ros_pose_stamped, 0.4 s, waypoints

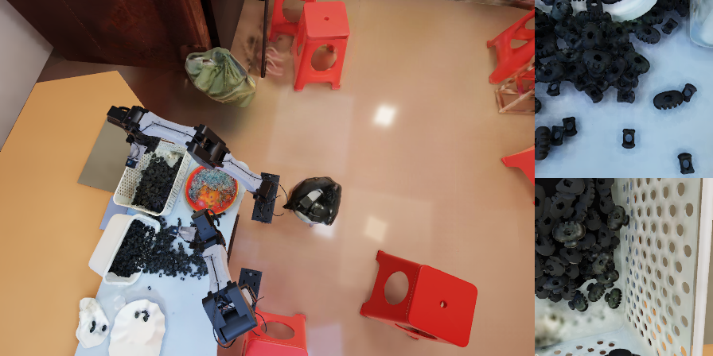R 494 -271 130, 29 11 -95, 95 -12 28, 22. L 260 9 49, 67 -1 -74, 0 -100 2, 23. Camera -53 49 1115, 5 -29 -96, -98 -19 0
right_pose: {position: {x: 0.4942, y: -0.2707, z: 0.1304}, orientation: {x: 0.735, y: 0.659, z: 0.148, w: 0.055}}
right_gripper: {position: 0.0220}
left_pose: {position: {x: 0.2601, y: 0.0089, z: 0.0486}, orientation: {x: 0.933, y: 0.006, z: 0.358, w: 0.009}}
left_gripper: {position: 0.0226}

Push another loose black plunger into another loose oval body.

right_pose: {position: {x: 0.4938, y: -0.2706, z: 0.1299}, orientation: {x: 0.735, y: 0.659, z: 0.147, w: 0.053}}
right_gripper: {position: 0.0000}
left_pose: {position: {x: 0.2615, y: 0.0108, z: 0.0361}, orientation: {x: 0.927, y: 0.004, z: 0.375, w: -0.007}}
left_gripper: {position: 0.0232}
